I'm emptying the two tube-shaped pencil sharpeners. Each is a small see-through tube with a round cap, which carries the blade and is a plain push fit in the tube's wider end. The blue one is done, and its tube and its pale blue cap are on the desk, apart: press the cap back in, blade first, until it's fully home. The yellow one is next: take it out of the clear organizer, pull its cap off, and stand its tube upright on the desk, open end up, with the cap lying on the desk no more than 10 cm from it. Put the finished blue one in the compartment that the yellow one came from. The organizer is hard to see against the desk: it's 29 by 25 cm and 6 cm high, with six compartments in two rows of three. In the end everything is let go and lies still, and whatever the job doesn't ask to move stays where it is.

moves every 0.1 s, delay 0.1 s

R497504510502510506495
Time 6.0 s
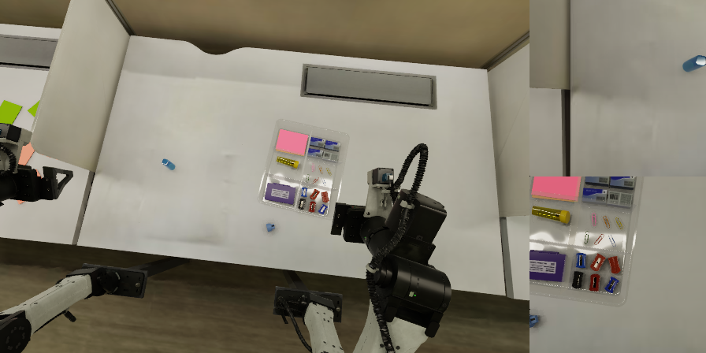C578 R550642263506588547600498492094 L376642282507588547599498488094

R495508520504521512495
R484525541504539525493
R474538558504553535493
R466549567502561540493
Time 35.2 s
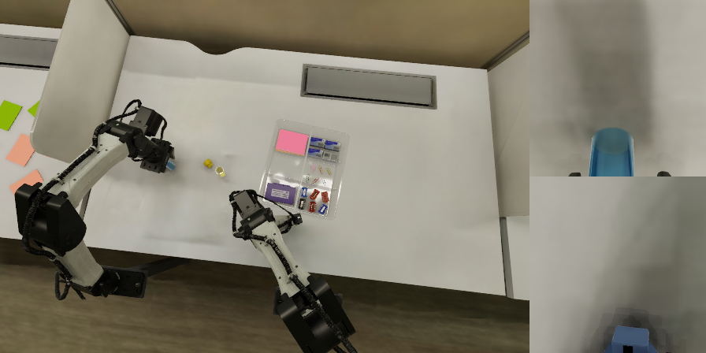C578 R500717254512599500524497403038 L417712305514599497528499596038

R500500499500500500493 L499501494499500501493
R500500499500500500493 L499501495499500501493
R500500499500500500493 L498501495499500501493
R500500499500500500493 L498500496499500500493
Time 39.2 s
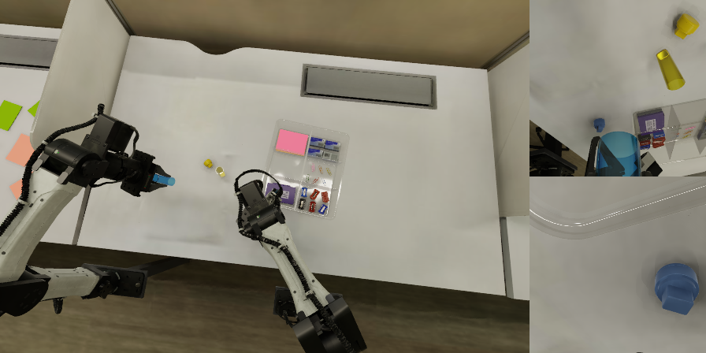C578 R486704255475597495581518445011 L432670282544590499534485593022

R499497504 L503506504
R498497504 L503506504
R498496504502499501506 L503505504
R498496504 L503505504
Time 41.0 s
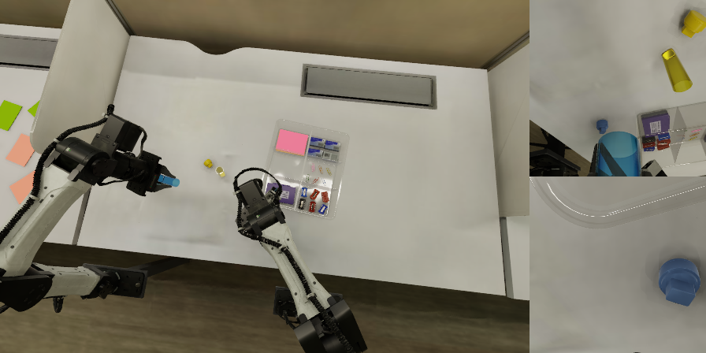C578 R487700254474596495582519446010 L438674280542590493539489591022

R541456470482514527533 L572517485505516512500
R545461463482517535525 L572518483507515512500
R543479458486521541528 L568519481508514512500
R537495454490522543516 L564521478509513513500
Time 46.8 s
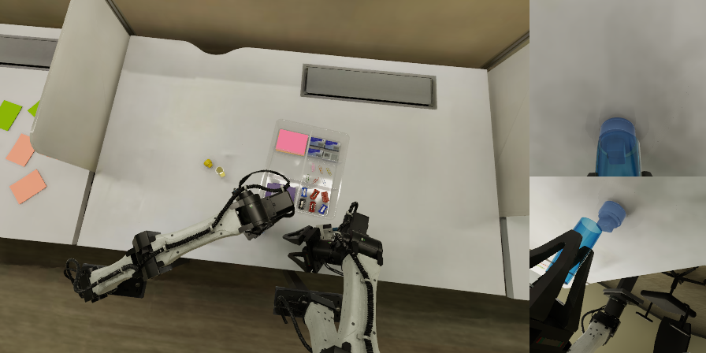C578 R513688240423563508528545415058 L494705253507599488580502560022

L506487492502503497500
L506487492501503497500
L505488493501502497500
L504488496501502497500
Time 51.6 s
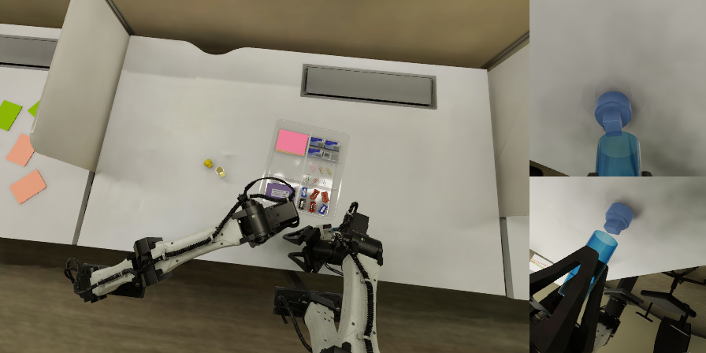C578 R513688240423563508528545415058 L498703248510599489583498556022

L496516499498500504500
L496515498499500504500
L496515498499500504500
L496515499499500504500
L496514498498500504500
L496513499499500504500
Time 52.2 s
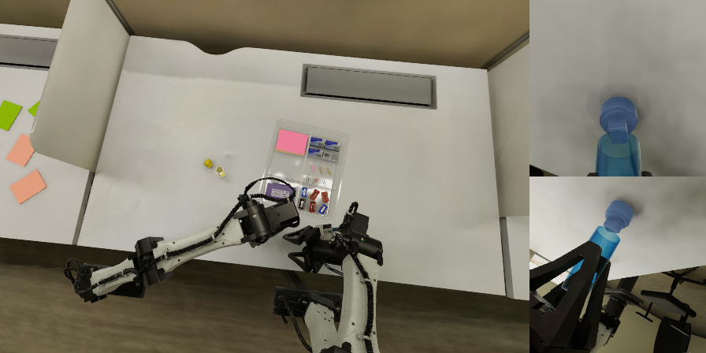C578 R513688240423563508528545415058 L498705248509599488583499556022

L496510499499500503500
L497504499
L498501499
hold
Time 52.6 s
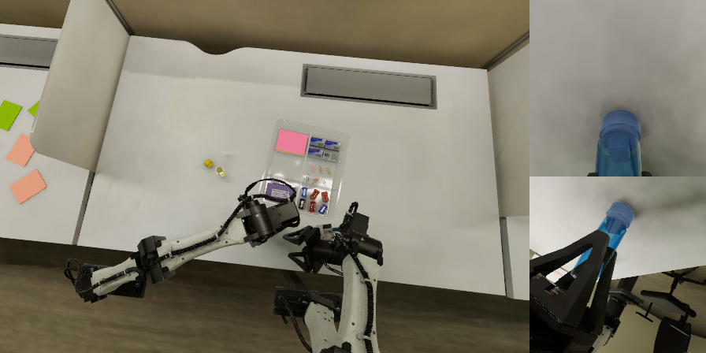C578 R513688240423563508528545415058 L497708248506599487583502556022

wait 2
L496512500500500503490
L494524500499500506490
L489535499499500510490
L484546499498500514490
L477559498498500518490
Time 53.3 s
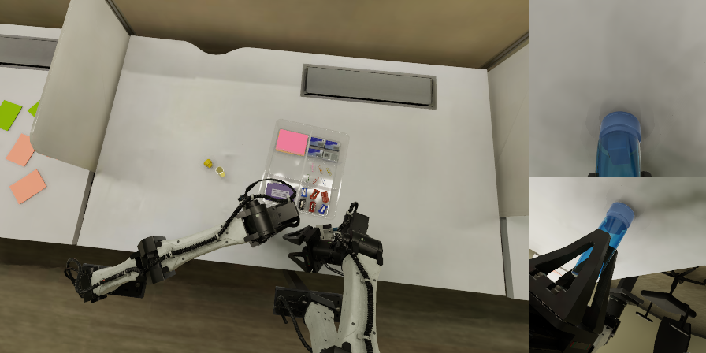C578 R513688240423563508528545415058 L497708248506599487583502556022

L470572497497501522490
L471567497497501521490
L472565497498501520490
L473564497498501520490
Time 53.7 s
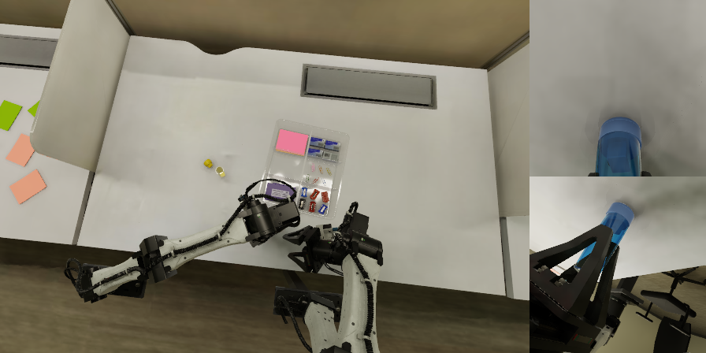C578 R513688240423563508528545415058 L497709248505599487583503556021

L472564497498501520490
L472564497498501520490
L472564497498501520490
L481547498499500514490
L490529499499500508490
L496512500500500503490
L503495500501500498490
L502497500
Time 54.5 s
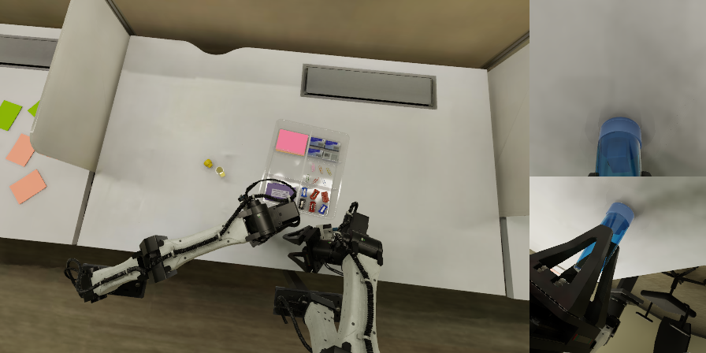C578 R513688240423563508528545415058 L497709248505599487583503556021

L501499500
hold
hold
L501499500
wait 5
L501499500
hold
hold
R505497502502502499500 L501494500501501498506
R510495504504505498500 L502489500
R520489513513506494500 L502478499501500495500
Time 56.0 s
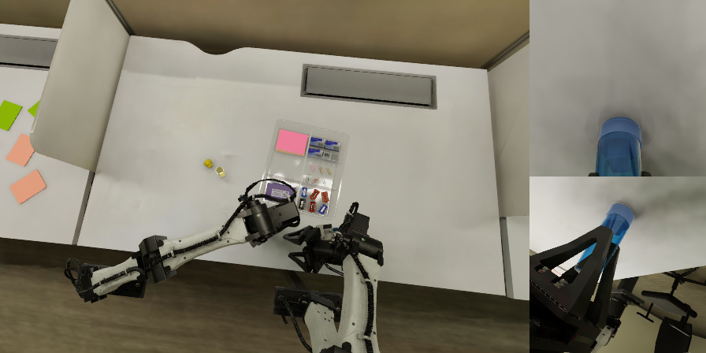C578 R514688240423563509527545415058 L497709248505599487583503556021

R526482520521505490500 L502466499502500493500
R519478530534490485500 L503451503498498488500
R511477538543475480500 L506436508495496482500
R499477545550459477500 L507420526486490472500
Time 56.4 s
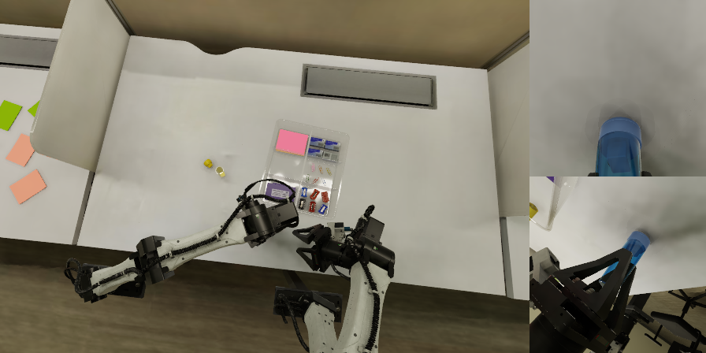C578 R519685245428566521527556422058 L496708248506599486583503556022

R492479548554450475500 L506411544478484465500
R488481550554447475500 L500411567473479457500
R487482550554447476500 L498413579472478451500
R485481551556446477500 L494422576475482448500
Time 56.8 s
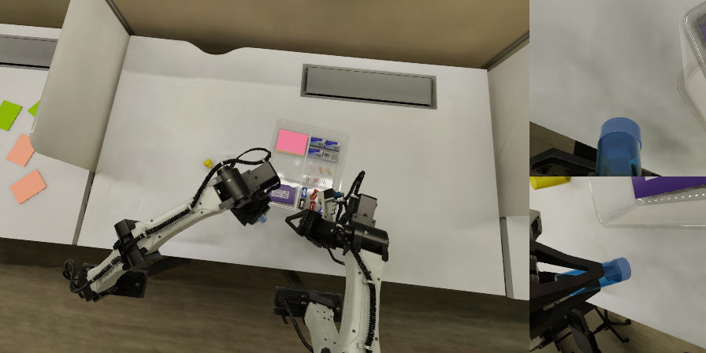C578 R516680256432571519566570474058 L494693263533589470570499572022

R483479553557444478500 L494427572479484447500
R480479553557444479505 L495441554485489455500
R478478552556445480505 L497450541491492463500
R476478550555447482500 L504451522498497472500
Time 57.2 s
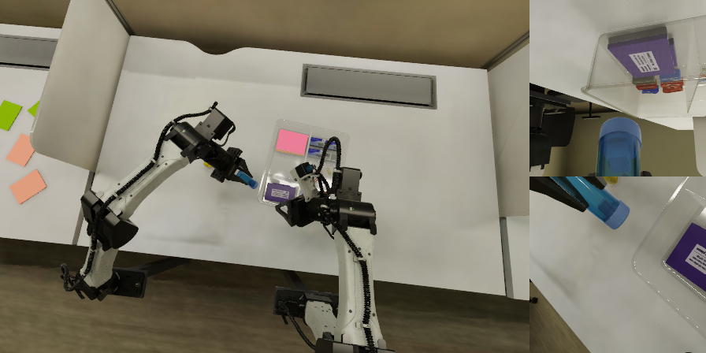C578 R509675270436575518571549551062 L485687289570561463547500588022

R474477549554448483500 L509450509503501478500
R479480541543459487500 L511448504506502482500
R484483532533471491500 L508452503506502485500
R491488522522483495500 L507454503506501487500
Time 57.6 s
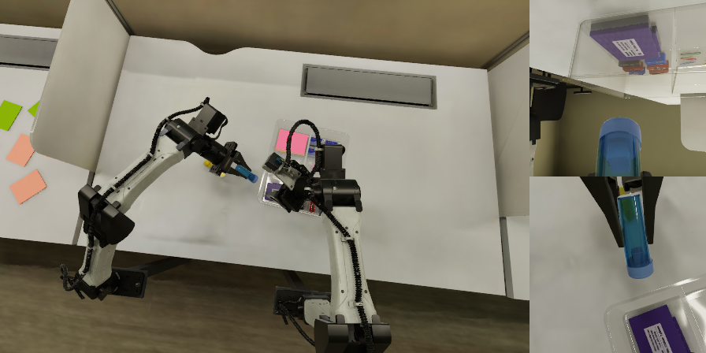C578 R503672281438576519545515588062 L486686290575554461546500589022

R495490516516490497500 L506455504507501487500
R496490514512493498500 L506458504507501489500
R496490514511495498500 L505466503506501491500
R496490514510496499500 L503481502503500495500
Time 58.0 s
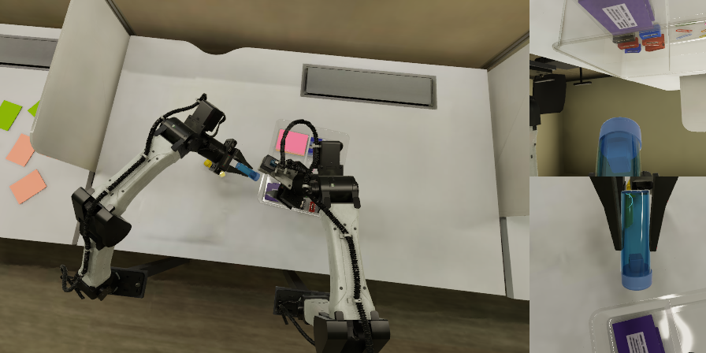C578 R503671281438576520539508592062 L488675290579549463547490588022

R495491513509497499500 L501497501
R496492511508498499500 L500507501
R497495508505499500500 L499509500
R499497505 L499509500
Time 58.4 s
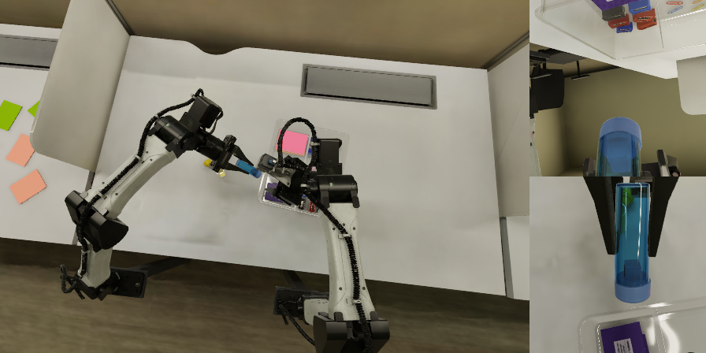C578 R502670284438575523537502593062 L488672291581547464546488588022

R500498502 L499509500
L499509500
L499509500
L499508500
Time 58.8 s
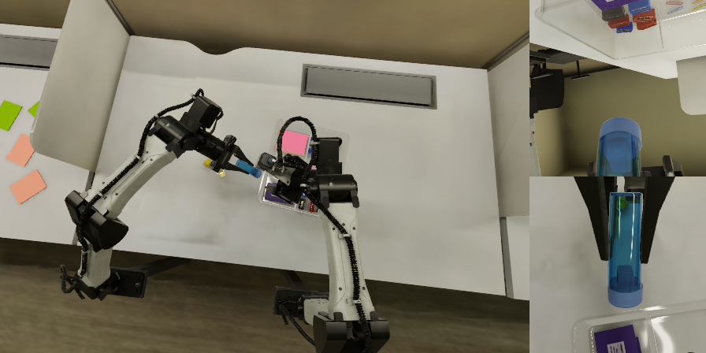C578 R502669285438575524537500593062 L488672290581547464546488588022

L500507500
L500505501
L500505501
L500505501
R496503503 L500504501
R492506506501501501500 L500504501
R484514510 L500504501
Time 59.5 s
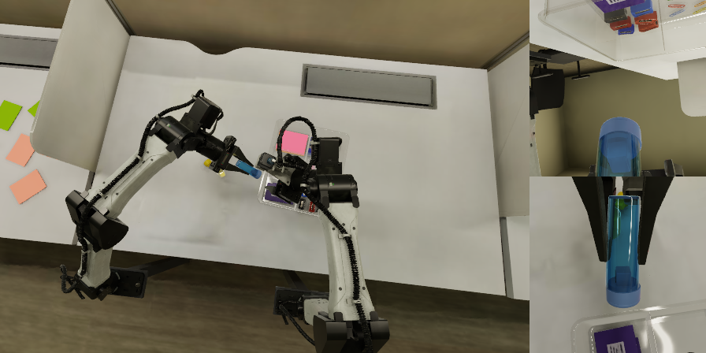C578 R501669286438574525536500593062 L488673290580547463547489588022

R477522512 L500504501
R476531509 L500504501
R478535508497503500500 L500504501
R486528505497503500500 L500504501
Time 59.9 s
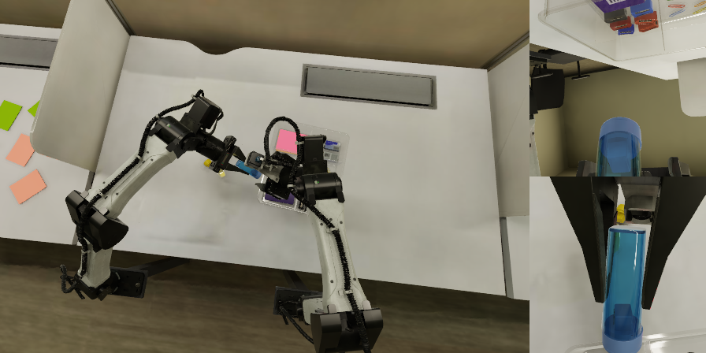C578 R494674288437573525534498594062 L488673290580547463547489588022

R491521504498503500500 L500504501
R496514503498503500500 L500503500
R498511501498502500500 L500503500
R499511499497502499500
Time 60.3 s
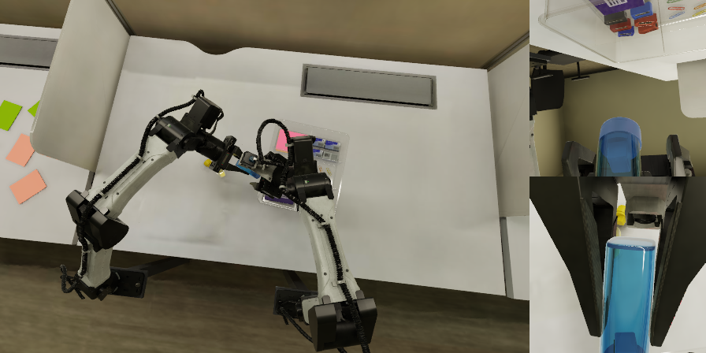C578 R491678289437573525535498594062 L488674290580547464546489588022

R500511498497502499500
R500511497497502499500
R500510497497502499500
R500508497497501500500
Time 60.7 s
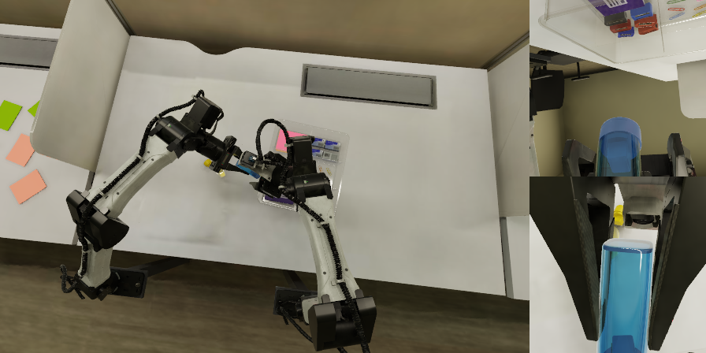C578 R491679289437574525536499593062 L488674290580548464546489588022

R500505499
R500503500
hold
hold
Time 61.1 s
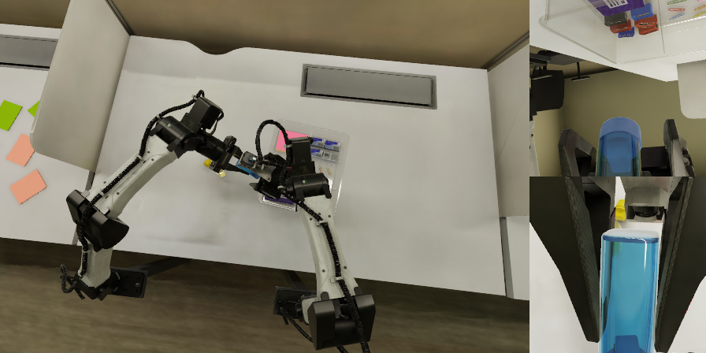C578 R491680289437574524537500593062 L488674290580548464546489588022

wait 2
R500500500500500500495
R499501500499500500495
R499501500499500500493
R499501500500500500493
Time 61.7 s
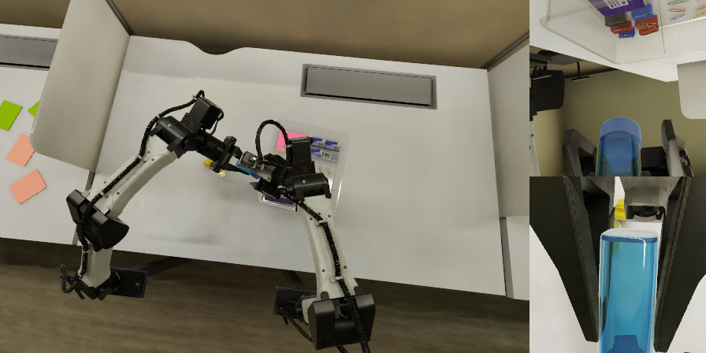C578 R491681289437574524537501593057 L488674290580548463546489588022

R499500500500500500493
R499499500500499500493
R499499500500499500493
R499499500500499500493
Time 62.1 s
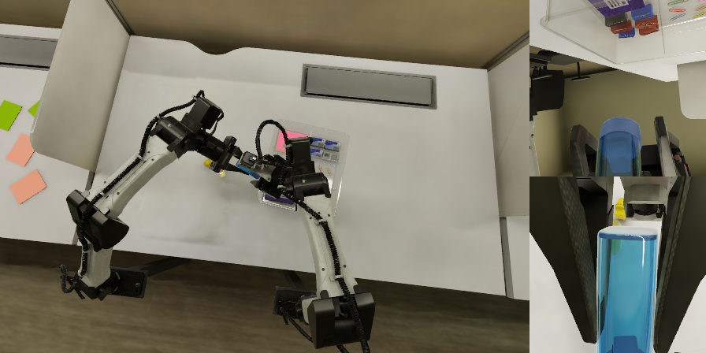C578 R491681289437574524537501593046 L488674290580548463546489588022

R499498500500499500493
R499498500501499500493
R499498500501499500493
R500498500500500500493
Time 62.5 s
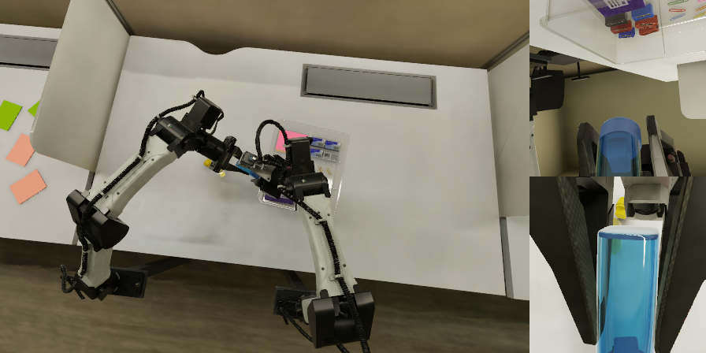C578 R490681289437574524537501593037 L488674290580548463546489588022

R500498500500500500493
R500498500500500500493
R500498500500500500493
R500498500500500500493
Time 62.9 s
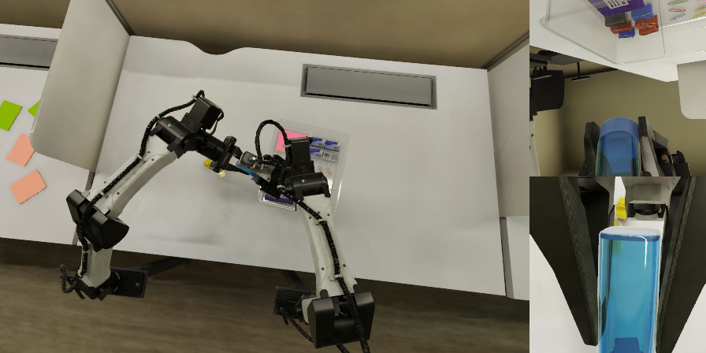C578 R490681289438574524537501593027 L488674290580548463546489588022

R500498500500500500493
R500497500500500500493
R500498500500500500495
R500498499500500500506
